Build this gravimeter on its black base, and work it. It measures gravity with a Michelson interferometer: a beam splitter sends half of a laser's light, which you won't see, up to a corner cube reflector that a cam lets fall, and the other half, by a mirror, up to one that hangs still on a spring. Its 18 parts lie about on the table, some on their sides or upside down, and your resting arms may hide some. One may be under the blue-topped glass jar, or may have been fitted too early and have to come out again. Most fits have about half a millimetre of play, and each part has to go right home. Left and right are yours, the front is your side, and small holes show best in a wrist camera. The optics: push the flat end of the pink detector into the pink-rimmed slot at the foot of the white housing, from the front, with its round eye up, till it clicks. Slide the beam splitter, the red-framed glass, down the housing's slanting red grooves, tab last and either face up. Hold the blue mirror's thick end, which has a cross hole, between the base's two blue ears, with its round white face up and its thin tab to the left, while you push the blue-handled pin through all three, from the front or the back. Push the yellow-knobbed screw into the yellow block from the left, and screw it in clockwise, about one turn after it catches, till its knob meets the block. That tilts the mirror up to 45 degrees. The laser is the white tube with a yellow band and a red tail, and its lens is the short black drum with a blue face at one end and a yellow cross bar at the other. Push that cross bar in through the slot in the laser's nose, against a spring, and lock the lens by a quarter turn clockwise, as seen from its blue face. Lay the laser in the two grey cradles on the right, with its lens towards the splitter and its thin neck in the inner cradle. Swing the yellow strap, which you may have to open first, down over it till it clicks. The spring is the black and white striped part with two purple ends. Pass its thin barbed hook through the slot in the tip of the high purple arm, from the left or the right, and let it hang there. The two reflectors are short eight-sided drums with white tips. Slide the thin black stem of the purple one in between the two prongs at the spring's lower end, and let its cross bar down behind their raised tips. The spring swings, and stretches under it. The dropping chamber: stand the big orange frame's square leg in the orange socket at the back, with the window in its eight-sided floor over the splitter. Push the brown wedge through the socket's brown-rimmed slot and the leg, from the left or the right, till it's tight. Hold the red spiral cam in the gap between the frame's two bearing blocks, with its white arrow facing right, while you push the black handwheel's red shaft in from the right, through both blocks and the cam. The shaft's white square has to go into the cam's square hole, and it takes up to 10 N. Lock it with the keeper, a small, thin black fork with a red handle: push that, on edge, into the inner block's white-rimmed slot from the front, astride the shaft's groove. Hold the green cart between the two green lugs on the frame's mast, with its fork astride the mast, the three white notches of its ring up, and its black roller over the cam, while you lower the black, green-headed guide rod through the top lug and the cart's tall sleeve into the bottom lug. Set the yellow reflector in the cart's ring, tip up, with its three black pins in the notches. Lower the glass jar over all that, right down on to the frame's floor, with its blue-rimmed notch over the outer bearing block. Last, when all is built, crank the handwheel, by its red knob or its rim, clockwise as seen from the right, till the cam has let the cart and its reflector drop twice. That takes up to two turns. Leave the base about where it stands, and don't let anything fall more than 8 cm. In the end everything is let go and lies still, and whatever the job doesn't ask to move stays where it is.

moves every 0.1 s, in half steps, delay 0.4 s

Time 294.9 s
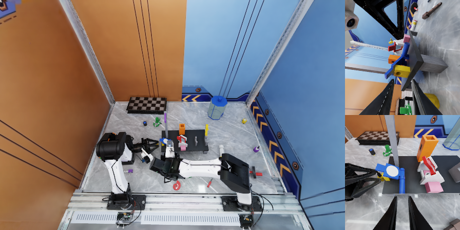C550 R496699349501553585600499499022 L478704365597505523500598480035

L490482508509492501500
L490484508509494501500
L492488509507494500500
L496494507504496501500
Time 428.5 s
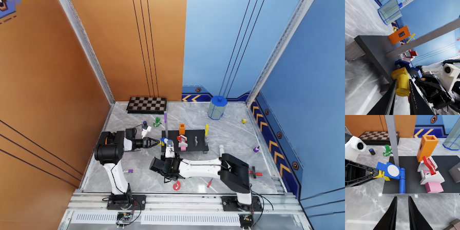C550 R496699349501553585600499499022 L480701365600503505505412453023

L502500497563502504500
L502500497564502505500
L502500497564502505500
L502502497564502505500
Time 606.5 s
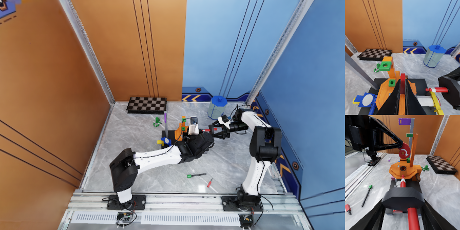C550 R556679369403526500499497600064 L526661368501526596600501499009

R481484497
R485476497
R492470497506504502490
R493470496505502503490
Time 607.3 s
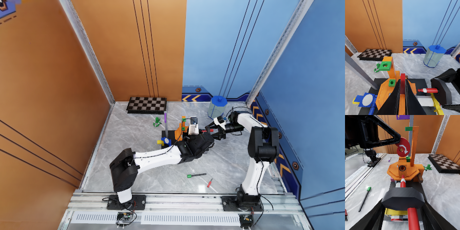C550 R551682370403526499499501600064 L526661368501526596600501499009

R498490496
hold
R500504500
R500504500
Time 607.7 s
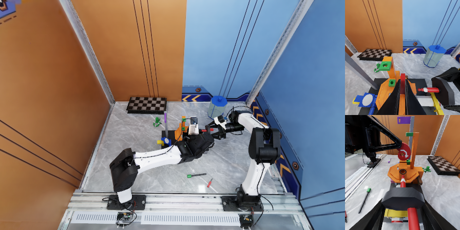C550 R551679369403525500499499600064 L526661368501526596600501499009

R500504500
R500504500
R500504500
hold
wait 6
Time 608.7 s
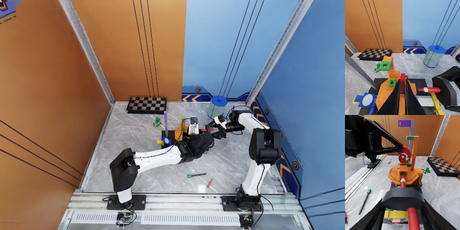C550 R551678369403524500499499600064 L526661368500526596600501499009

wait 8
L503502499497498515492
L506504499497496529492
L506500499498496525492
L502492497500498517492
L497490493502500508492
L501488496
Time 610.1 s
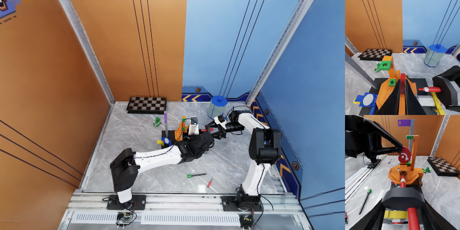C550 R551678369403524500499499600064 L526662369499527596600504500009

L501486496
L501486496
L502486497
L501488498
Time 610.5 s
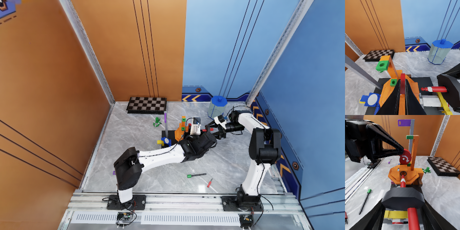C550 R551678369403524500499499600064 L526664369496528596599512501009

L501488498
L502490497
L502490497
L501492498
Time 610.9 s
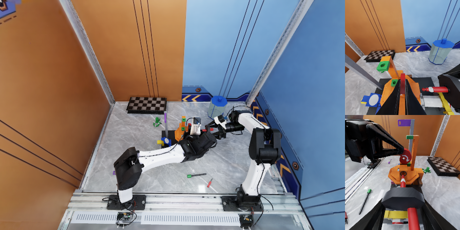C550 R551678369403524500499499600064 L525663369495528596599514501009

L501494498
L500496500
L500496500
hold
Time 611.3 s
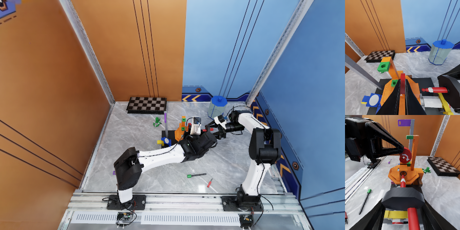C550 R551678369403524500499499600064 L526663369495527596599514501009

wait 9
L498500499
L499502497499502497492
L501506498
L501514498
L501520498
L501524498
L503524499
L506524499
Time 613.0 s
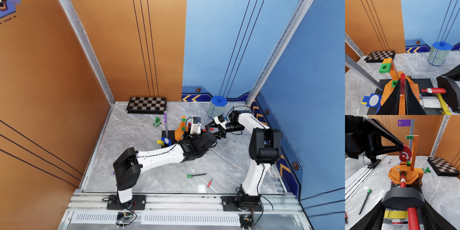C550 R551678369403524500499499600064 L526661369495527596599512501009

L508524498
L510524499
L510524499
L510524499
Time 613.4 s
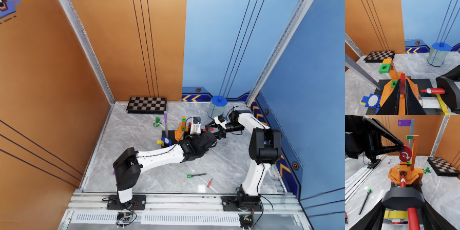C550 R551678369403524500499499600064 L526661369496526596599511501009

L506524502497500501492
L502526504496500495492
L499526504497500491492
L497526505497500486492
L493526503497500486492
L492522502497502483492
L493512500497502486492
L494510501498502489492
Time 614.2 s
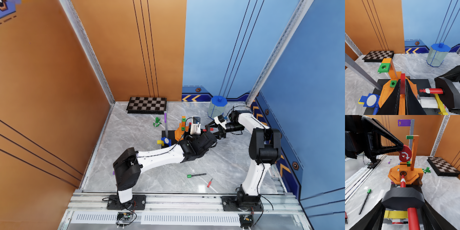C550 R551678369403524500499499600064 L526661369496526596600508501009

L495510504499500494492
L495514504
L493514503
L493516503
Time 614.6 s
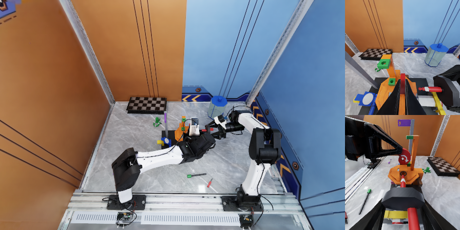C550 R551678369403524500499499600064 L526663368499527596600502501009

L493512503
L495510504
L495508504
L496508502
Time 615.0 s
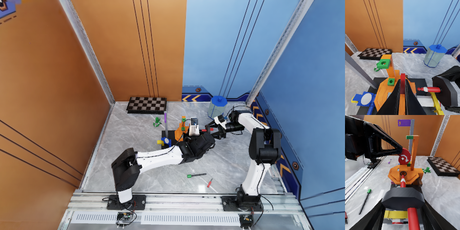C550 R551678369403524500499499600064 L526663368499526596600500501009

L497508501
L498508499
L498508499
L498508499
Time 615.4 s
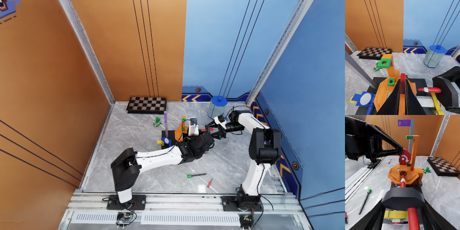C550 R551678369403524500499499600064 L526663369499526596600499501009

L498508499
L498508499
L500508500
L500508500
L500508500
L500508500
L500508500
L500508500
L500508500
L500506500
L500506500
L500506500
L500506500
L501500498
L503496495
L503492495
L503486495500502500492
L505488496497500515492
L507488497497500529492
L508486498499500526492
L506486499503500517492
L504486498504498508492
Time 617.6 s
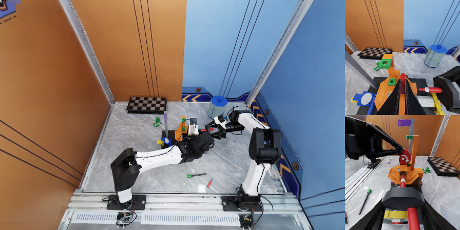C550 R551678369403524500499499600064 L525664369499527596600500501009

L504486498505498503492
L504486498506498502492
L506486499504498501492
L507486497
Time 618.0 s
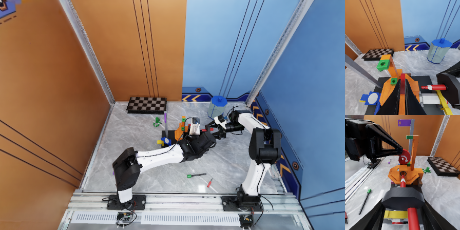C550 R551678369403524500499499600064 L525664369497530595599511499009

L506486499
L504486501505498496492
L504486501504498493492
L504488501504498493492
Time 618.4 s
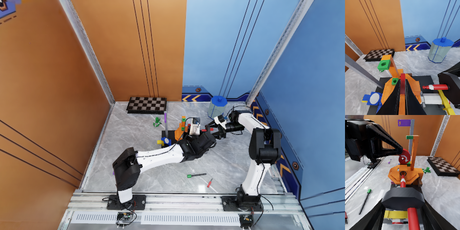C550 R551678369403524500499499600064 L525664369496530595599514500009

L506488499503500492492
L506488499503500492492
L506488499503500492492
L504488501502500494492
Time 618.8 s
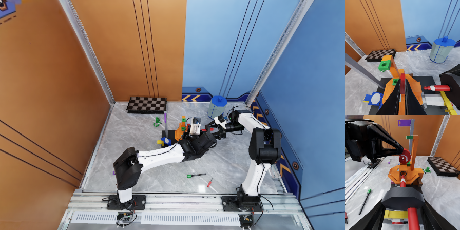C550 R551678369403524500499499600064 L525664369494529595599516501009

L502492501
L502494501
hold
hold
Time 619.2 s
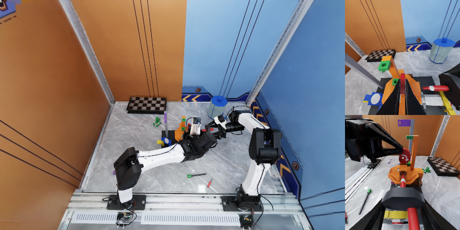C550 R551678369403524500499499600064 L525663369495529596599515501009

hold
hold
hold
L498504503501500498492
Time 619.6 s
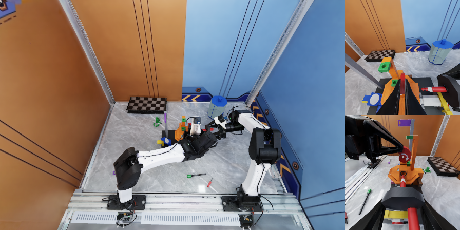C550 R551678369403524500499499600064 L526662369495528596599513501009

L495508504
L495512504
L493518503
L494520501
L494520501
L499518497
L503520495498502503492
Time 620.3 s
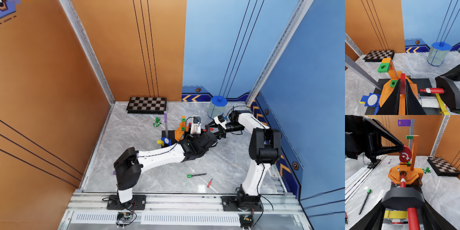C550 R551678369403524500499499600064 L526662369496527596599510502009

L502520497
L504520498
L506520499
L506518499
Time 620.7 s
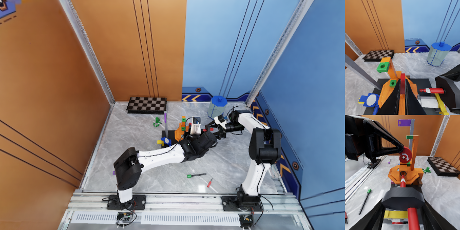C550 R551678369403524500499499600064 L526662369496527596600509502009

L500516500499502502492
L495512504499500494492
L492512502499500490492
L487514501498502489492
L487514498497502486492
L486512495496504485492
